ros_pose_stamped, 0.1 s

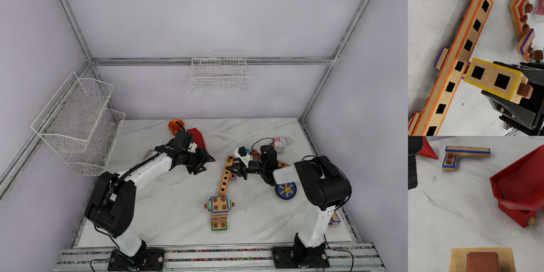R 358 -64 95, 26 93 -26, 95 -29 -9, 31. L 332 31 148, 20 -71 -68, 29 -62 73, 55. Camera -127 62 878, 65 -1 -76, -2 -100 0
right_pose: {position: {x: 0.3579, y: -0.0636, z: 0.0949}, orientation: {x: -0.654, y: -0.451, z: -0.467, w: 0.389}}
right_gripper: {position: 0.0309}
left_pose: {position: {x: 0.3322, y: 0.0307, z: 0.1482}, orientation: {x: 0.899, y: 0.178, z: 0.033, w: 0.399}}
left_gripper: {position: 0.0551}

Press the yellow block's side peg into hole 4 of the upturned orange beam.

right_pose: {position: {x: 0.3592, y: -0.0640, z: 0.0950}, orientation: {x: -0.654, y: -0.450, z: -0.469, w: 0.388}}
right_gripper: {position: 0.0000}
left_pose: {position: {x: 0.3322, y: 0.0307, z: 0.1482}, orientation: {x: 0.899, y: 0.178, z: 0.033, w: 0.398}}
left_gripper: {position: 0.0552}
